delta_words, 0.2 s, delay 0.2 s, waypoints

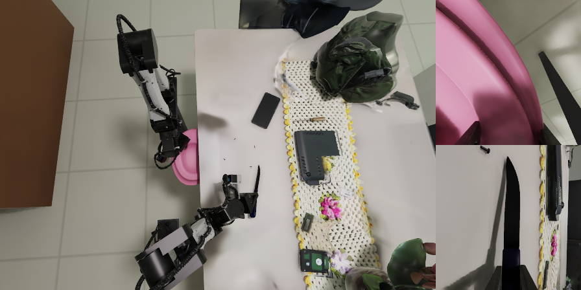R 140 867 22, 75 52 41, 57 -82 1, 17. L -168 943 246, 11 99 -7, -83 13 54, 51. Camera 897, 0 97 25, 100 0 0

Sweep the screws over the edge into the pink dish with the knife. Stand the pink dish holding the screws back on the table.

R left 12 down 15 near 8 tipnear 2 tipleft 2 close 17 L left 1 down 1 away 3 tipaway 0 close 38
